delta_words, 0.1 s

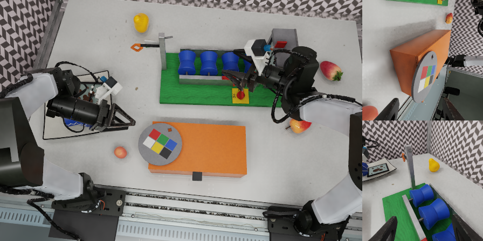R 152 644 405, -85 20 49, 50 -1 87, 70. L -139 683 230, 87 48 -12, 48 -87 -8, 53. Camera 799, 1 94 33, 100 -1 0

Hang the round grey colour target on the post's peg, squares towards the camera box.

R tipaway 0 open 1 L right 8 down 6 away 2 tipnear 1 ccw 2 tipright 6 close 1
